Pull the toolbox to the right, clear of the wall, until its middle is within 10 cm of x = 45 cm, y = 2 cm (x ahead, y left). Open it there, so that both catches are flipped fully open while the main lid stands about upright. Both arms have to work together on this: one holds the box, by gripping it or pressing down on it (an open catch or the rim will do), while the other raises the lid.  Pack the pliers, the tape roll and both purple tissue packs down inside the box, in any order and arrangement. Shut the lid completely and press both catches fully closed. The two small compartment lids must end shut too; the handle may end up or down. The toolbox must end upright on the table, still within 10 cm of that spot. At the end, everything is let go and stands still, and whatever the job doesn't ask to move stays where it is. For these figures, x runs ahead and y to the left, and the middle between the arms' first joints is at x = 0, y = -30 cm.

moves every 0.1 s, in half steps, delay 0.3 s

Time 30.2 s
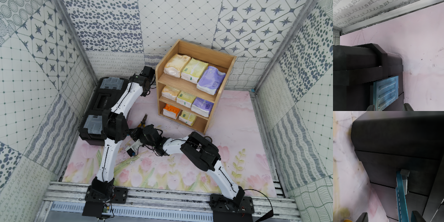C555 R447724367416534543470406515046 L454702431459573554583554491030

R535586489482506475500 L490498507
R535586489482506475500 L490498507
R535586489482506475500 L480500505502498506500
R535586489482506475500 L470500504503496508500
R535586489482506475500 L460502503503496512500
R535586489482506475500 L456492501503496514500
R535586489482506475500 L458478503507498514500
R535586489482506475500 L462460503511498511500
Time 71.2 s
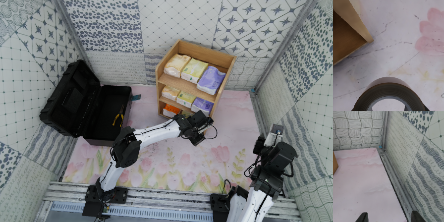C555 R610668336542535584591483462046 L541713357540589523551500414057

L342432535500478498490
L340436533502478500490
L338442529500480502490
L338448527500480504490
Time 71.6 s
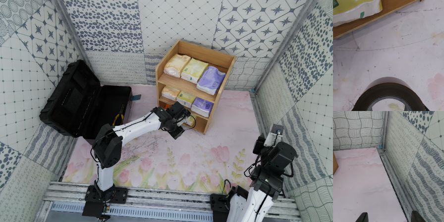C555 R610668336542535584591483462046 L510710366529593523565499424057

L337452519496478504490
L336458510492476507490
L335464494486468507490
L334470480481462509490
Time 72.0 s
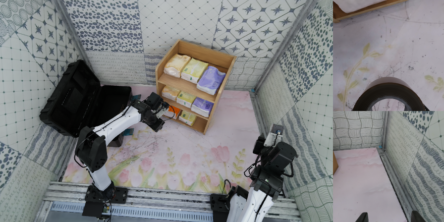C555 R610668336542535584591483462046 L483707373522595524576499435057

L333476468475458510490
L335478459473454510490
L335476459473452512490
L337474463473450512490
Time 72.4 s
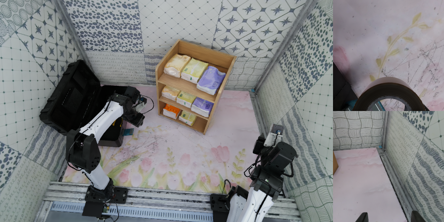C555 R610668336542535584591483462046 L456707375511598517588498453057

L355486468475456514490
L372506469475462514490
L414534468483476511490
L444550474491488509490
